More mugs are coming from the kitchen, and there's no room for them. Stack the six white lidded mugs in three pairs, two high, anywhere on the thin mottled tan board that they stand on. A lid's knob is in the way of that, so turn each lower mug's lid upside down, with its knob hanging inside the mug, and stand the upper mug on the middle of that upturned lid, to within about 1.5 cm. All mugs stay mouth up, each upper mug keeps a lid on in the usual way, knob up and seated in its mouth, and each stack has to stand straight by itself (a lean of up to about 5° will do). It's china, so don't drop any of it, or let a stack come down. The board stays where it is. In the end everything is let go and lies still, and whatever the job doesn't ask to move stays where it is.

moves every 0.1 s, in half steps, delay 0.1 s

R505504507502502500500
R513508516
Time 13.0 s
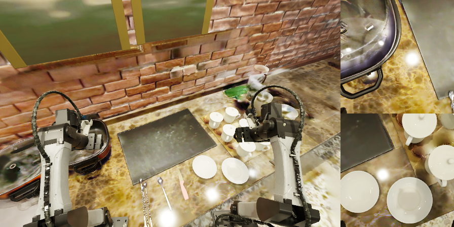C546 R590648352497588548600501504093 L411651344499590543600499506093

R531520537508508499492
R546528557510512498492
R565542585516516497487
R577546607522518496491
R587548619527520493486
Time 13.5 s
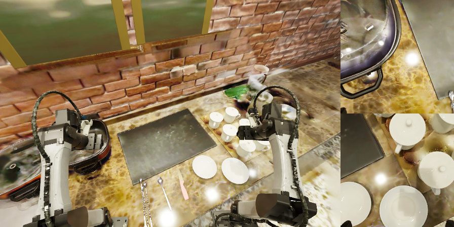C546 R597654360501586551600500497080 L411651344499590543600499506093

R590544627531522493491
R593538631533524492486
R597536634535526492491
R599536632535528492486
R601538629535528492491
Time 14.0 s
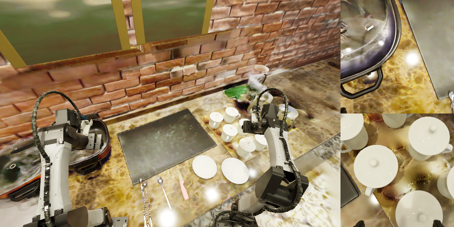C546 R614667381511579560599499484058 L411651344499590543600499506093

R590540617533528492490
R583540606533528492494
R558536580531526493500
R542530558527522493500
R529516538523518494500
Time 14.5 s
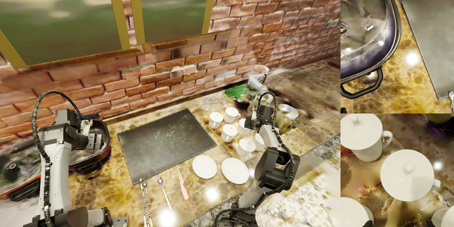C546 R627679399522570568595499470046 L411651344499590543600499506093

R521504529520514497500
R516498522514510498500
R511498516510508498500
R508502511506506499500
R505506507
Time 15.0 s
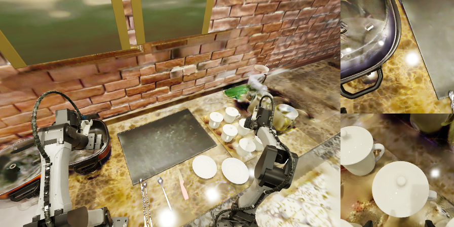C546 R630680402528564572594499465046 L411651344499590543600499506093

R503508508
R503510506
R503508506
R501506504
hold
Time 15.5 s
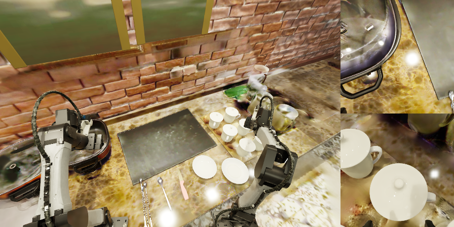C546 R631681403529563572593500463046 L411651344499590543600499506093

hold
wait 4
R503504506
R504508513
R513518532
R521522551501500496500
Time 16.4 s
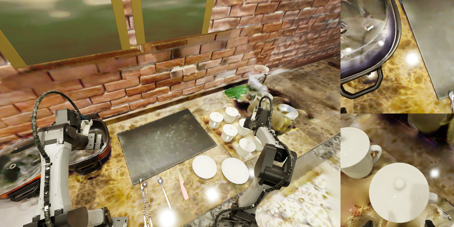C546 R631683404529564571593500463046 L411651344499590543600499506093

R527518564505500495500
R527514564507498493500
R523506553509498492500
R519502543509498494500
R515494532509498494500
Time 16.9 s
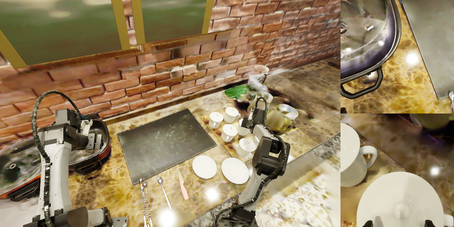C546 R635693413529565570593499462046 L411651344499590543600499506093

R515490528507498495500
R512484520507498495500
R509484515505498495500
R506486509
R506486509
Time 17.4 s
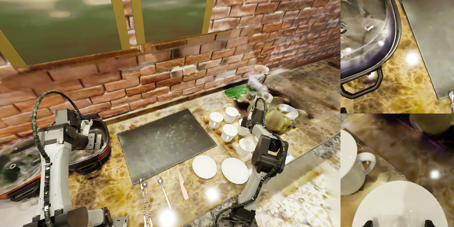C546 R636695416530563571593499462046 L411651344499590543600499506093

R506486509
R505486507
R505486507
R505486505
R503492504
R502496502
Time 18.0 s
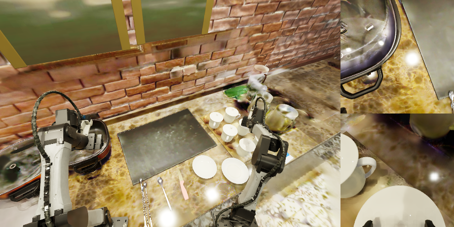C546 R636693417530562572593498463046 L411651344499590543600499506093

hold
hold
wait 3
R500502500498500502460
R500502500498500502460
R500502498498500500476
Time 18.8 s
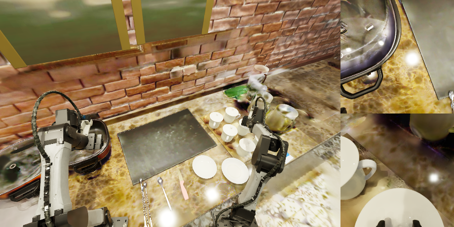C546 R637693417530562573593498463021 L411651344499590543600499506093

R497502496498500500485
R497504496498500500485
R499504496498500500485
R499492496
R499482496
R500456498
R500428498
R470400493504494499490
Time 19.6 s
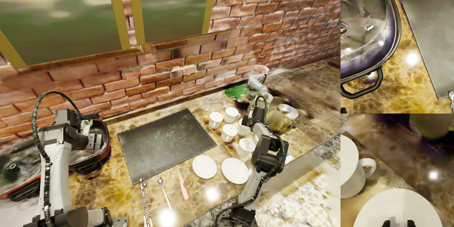C546 R637691417530564571593498463016 L411651344499590543600499506093

R440384484506488499490
R397390466506478499490
R362386462508470497490
R341406456510464496490
R338438452506464499490
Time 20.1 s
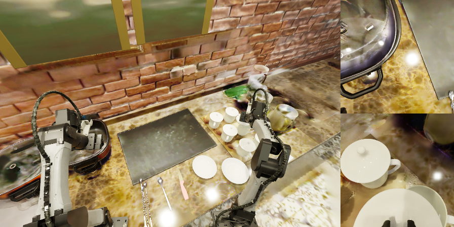C546 R623677414523564573596498472016 L411651344499590543600499506093

R343472449504464499490
R350488450502464500490
R352494452504464499490
R353486456508464499490
R357496459512466500490
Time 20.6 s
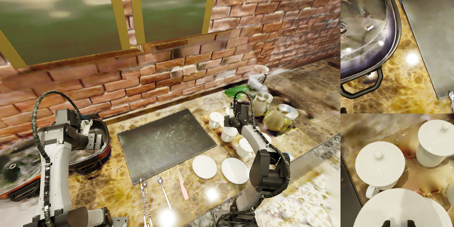C546 R591678404504567574600498497016 L411651344499590543600499506093

R362506462514468500490
R373528466516472501490
R382544473516476501490
R395556479519480503490
R405560488521484505490
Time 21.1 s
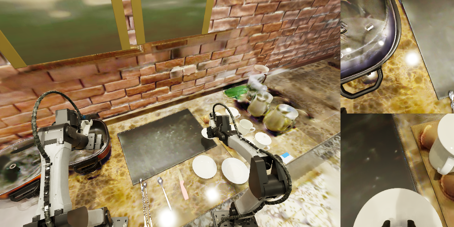C546 R563691394487570570598498520016 L411651344499590543600499506093

R418560495521488505490
R427566502519490505490
R450556506517496505490
R470542513517500505490
R487522516517504507490
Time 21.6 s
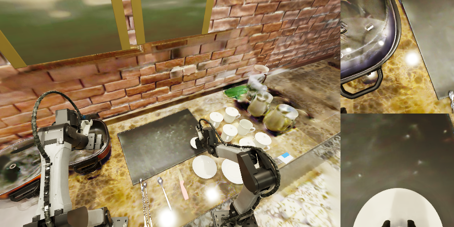C546 R548710389479569569595498532016 L411651344499590543600499506093

R493512517517504507490
R494508515515504506490
R496508511513504504490
R497506505509504503490
R500506498505504503490
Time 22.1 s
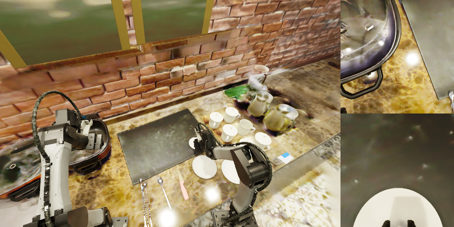C546 R547714392478564573595497531016 L411651344499590543600499506093

R499506494
R501506494
R501506492
R501506492
R499504494
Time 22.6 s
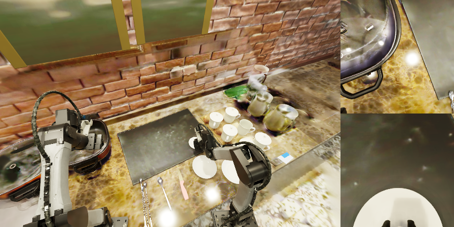C546 R546714392478563574595498530016 L411651344499590543600499506093

R499504494
R501504496
R501504496
R501504496
R501504496
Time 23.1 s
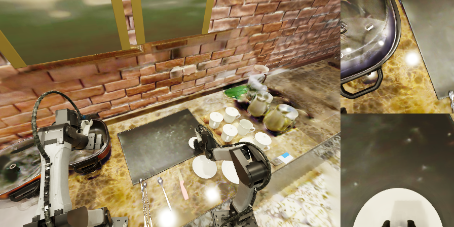C546 R546714392478562575596498529016 L411651344499590543600499506093

R501504496
R501504496
R499504496
R499504496
R501504496
R499506496
R501510496
R499510496498500498521
R499508496498500498521
R500508498498500498518
R499500504
R499496508
R499496508
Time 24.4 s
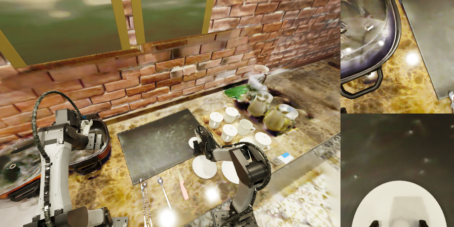C546 R546716390479564574596498530036 L411651344499590543600499506093

R499490506 L513504504502502500500
R501486506 L526508508502504500500
R500474502 L551518516504508499500
R502460498 L570524521508510499500
R505438495504500499508 L596530529513514496491
R509418494504500501508 L612534538517514495491
R516394512508504501506 L626536548519514495491
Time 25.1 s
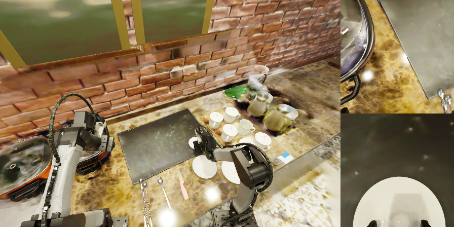C546 R547715389479566572595498530041 L426657346505590543600497494087

R524384524509506503500 L629536556521512494495
R532382535506508501500 L628534560523510494493
R543386537504510501500 L628538564523510492495
R548392535502510500500 L631542567521512492493
R550398532502510500500 L633544569521512492495
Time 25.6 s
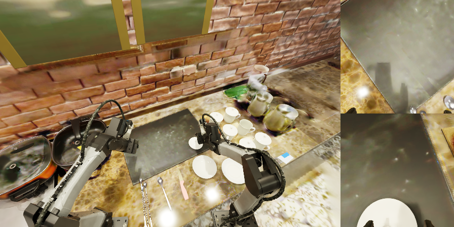C546 R551697394482563575597498525045 L454667353515586548597496476075

R556404533502510500500 L635542567523512490493
R562408534502510500500 L639540566523514490495
R571416539502512500500 L640540564523516490492
R576430540502512500500 L643540565523516490495
R580450541500512498500 L644536563523518490493
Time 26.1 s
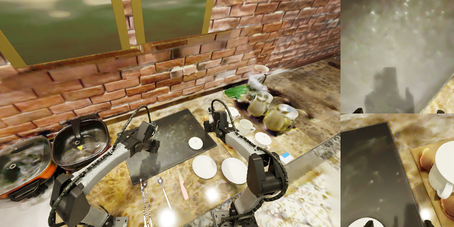C546 R563681403490562578599498514045 L482679361525582551592496462063

R582470541498510498500 L647528565524518488495
R582480543498510498500 L651518568526518486493
R581480545500510498500 L653516568526520486495
R568492543502510500500 L655520565526522486493
R556504543502510500500 L654526560524524488495
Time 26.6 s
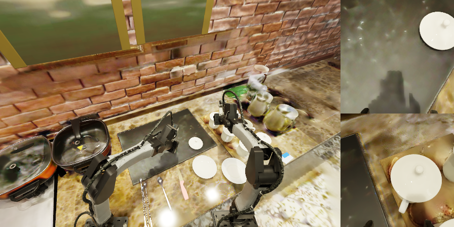C546 R580677412499563577600498503045 L510691370535577553586495449053

R534520533502508500500 L643532555524526488494
R519524529506506499500 L634536553524528488500
R512516524508504499500 L600536542522530488500
R512510522512506500500 L573534535522532488500
R511506518510506500500 L548520522519528491500
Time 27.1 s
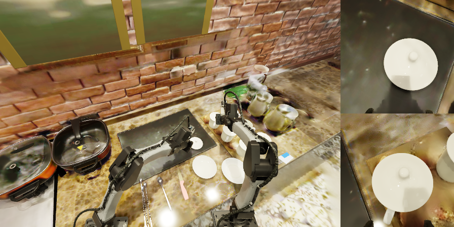C546 R585685416502565576600498499045 L532702379546570554577498436046

R511504514508506499500 L536510518516524489500
R510496512508504499500 L524508512513516492500
R510490511508504499500 L514510510507510495500
R510490509506502501500 L506516509504506497500
R509490507 L503518508
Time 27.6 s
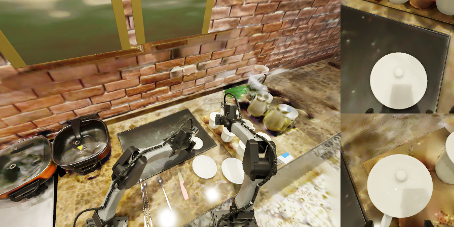C546 R586687418504564577600498497045 L538702380555564554570500428046

R509492507 L501520506
R507492507 L499522506
R503492506 L499520504
R503494504 L498512502
R502496502
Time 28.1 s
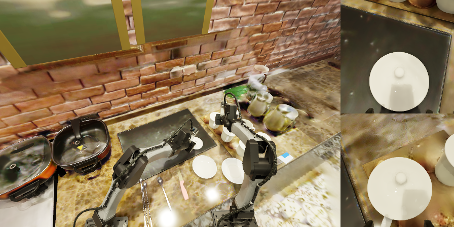C546 R586686418504563578600498497045 L538704381556563553569500427046

L502496500
hold
hold
hold
hold
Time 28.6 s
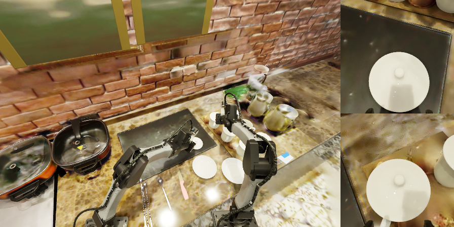C546 R586685419504562578600498497045 L538704381557563553569500427046

hold
R501502508 L505502503
R501502516 L512506508500500502500
R502504538 L528514522501500504500
R506500558500500502500 L544522533501500506500
R505500566 L549530536501498506500
R506510562501500504500 L544538531499498508500
R503520542 L528540524499498508500
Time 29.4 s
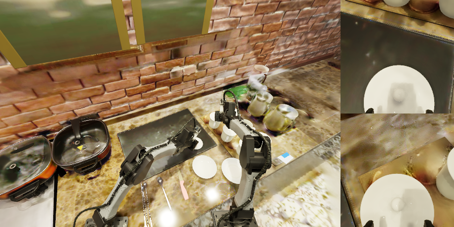C546 R587688428504562578600498496045 L544708387557563553568500427046

R501528530 L521538515499498508500
R499520518 L513528506499500506500
R497508519 L513518506
R499492516 L511504504
R498486514 L511498502
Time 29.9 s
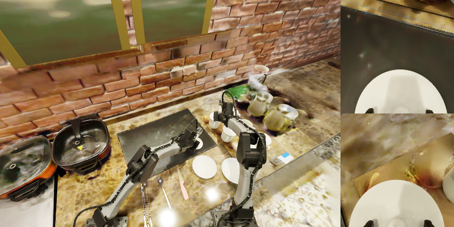C546 R588695432503564577600500496045 L547716390555565553568501427046

R498486511 L508496499
R500486510 L506496499
R498488511 L506498499
R498486511 L506498499
R499488508 L506498497
